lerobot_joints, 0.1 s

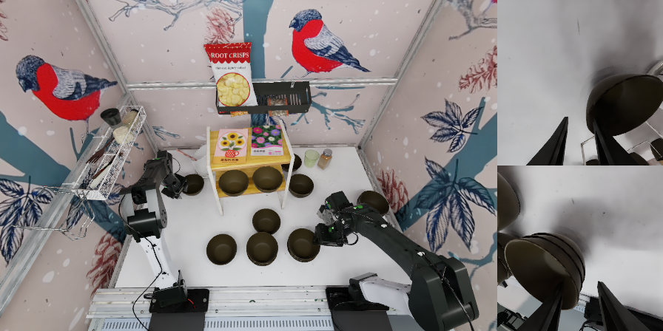R joints 16 70 42 -56 -17 16, 177 -206 83, 1 30 -95, 1 -95 -30, 43. L joints 12 118 90 -55 8 -49, 414 368 63, 15 -11 -98, 86 -48 18, 35. Camera -119 51 897, 64 1 -77, -1 -100 -2
{"right_j1.pos": 15.9, "right_j2.pos": 70.2, "right_j3.pos": 41.9, "right_j4.pos": -56.2, "right_j5.pos": -16.9, "right_j6.pos": 15.8, "right_grip.pos": 47, "left_j1.pos": 11.7, "left_j2.pos": 117.8, "left_j3.pos": 90.2, "left_j4.pos": -55.2, "left_j5.pos": 7.9, "left_j6.pos": -49.3, "left_grip.pos": 38}

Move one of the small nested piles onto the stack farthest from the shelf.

{"right_j1.pos": 18.3, "right_j2.pos": 73.7, "right_j3.pos": 37.7, "right_j4.pos": -48.6, "right_j5.pos": -16.8, "right_j6.pos": 19.3, "right_grip.pos": 48, "left_j1.pos": 11.0, "left_j2.pos": 118.6, "left_j3.pos": 89.7, "left_j4.pos": -52.4, "left_j5.pos": 7.8, "left_j6.pos": -49.5, "left_grip.pos": 34}
